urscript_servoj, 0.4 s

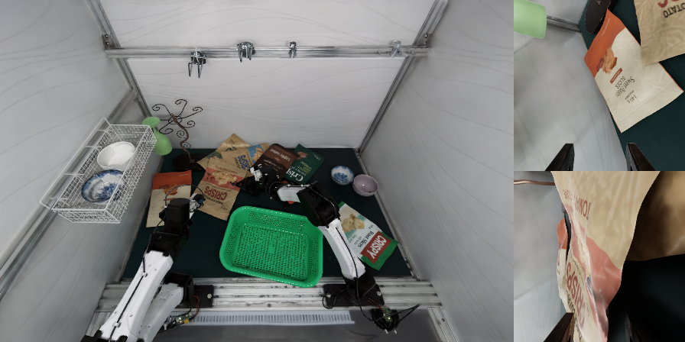R joints 33 147 98 22 -38 61, 475 126 28, 26 90 -36, 10 -39 -91, 40. L joints -10 43 33 -29 -34 52, 258 357 190, 73 44 -51, -29 -47 -83, 41. Camera -132 50 885, 64 -1 -77, -1 -100 0
servoj([0.5691, 2.5632, 1.7152, 0.3815, -0.6613, 1.0636]) # right
rq_move(139) # right
servoj([-0.1784, 0.7560, 0.5836, -0.4997, -0.5962, 0.9000]) # left
rq_move(137) # left

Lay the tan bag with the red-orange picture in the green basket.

servoj([0.6137, 2.6123, 1.8442, 0.3069, -0.6073, 1.0919]) # right
rq_move(139) # left
